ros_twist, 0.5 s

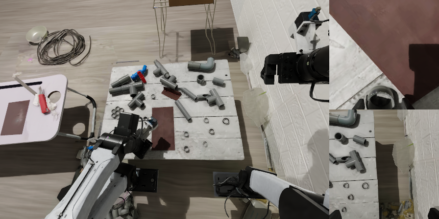R 273 -254 306, 45 1 -89, 0 -100 -1, 95. L 139 164 21, 21 -17 -96, -60 -80 1, 42. Camera 0 0 700, 39 12 -91, 5 -99 -11

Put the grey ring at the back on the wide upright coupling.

right_twist: {linear: {x: 0.000, y: 0.000, z: 0.000}, angular: {x: 0.00, y: 0.00, z: 0.00}}
right_gripper: {position: 0.095}
left_twist: {linear: {x: 0.002, y: -0.001, z: -0.005}, angular: {x: 0.00, y: 0.01, z: 0.00}}
left_gripper: {position: 0.042}
